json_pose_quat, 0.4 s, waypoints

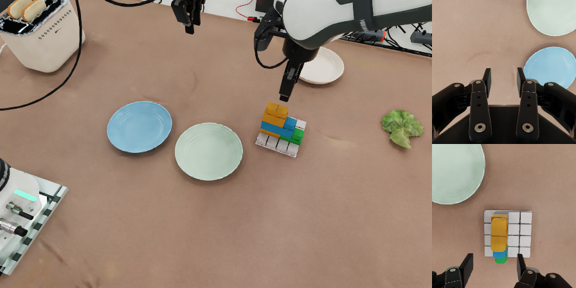R 430 -90 209, -1 0 -100, 100 -10 -1, 58. L 480 177 304, 0 0 -100, -100 9 0, 37. Camera -98 -70 719, 52 17 -84, 31 -95 0
{"right": {"position": [0.430, -0.090, 0.209], "rotation": [0.004, -0.740, -0.672, 0.005], "gripper": 0.058}, "left": {"position": [0.480, 0.177, 0.304], "rotation": [0.000, 0.673, -0.740, 0.001], "gripper": 0.037}}

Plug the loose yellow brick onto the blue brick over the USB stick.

{"done": true}
